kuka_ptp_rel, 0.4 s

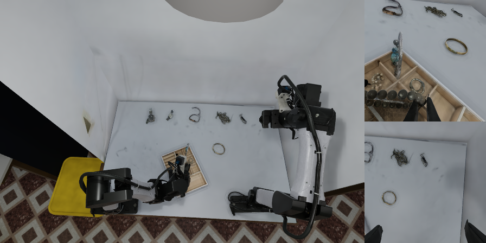R joints -13 77 98 -84 -7 -12, 274 -349 307, 48 3 -88, 3 -100 -2, 92. L joints -81 99 25 38 -41 -40, 168 -18 47, 76 -49 -43, -43 -87 24, 9. Camera -92 3 980, 47 0 -88, -1 -100 -1

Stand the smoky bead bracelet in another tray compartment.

L: PTP_REL {A1 0.04, A2 0.14, A3 0.85, A4 -2.41, A5 0.60, A6 -0.74}
L: GRIP(0.0)
